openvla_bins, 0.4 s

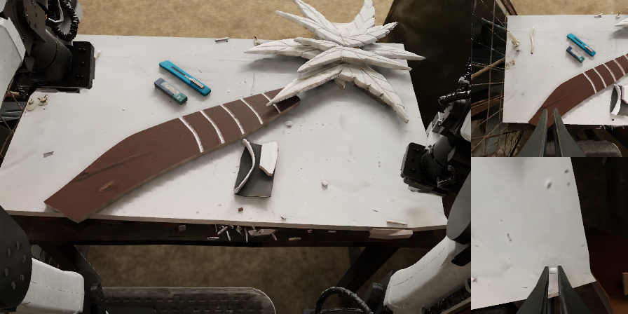R 337 53 764, 2 41 91, 94 31 -16, 13. L -252 -121 653, -1 9 100, 100 3 0, 9. Camera 692, 2 -54 -84

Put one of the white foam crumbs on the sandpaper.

84 124 129 129 129 127 23 128 129 128 127 128 128 23
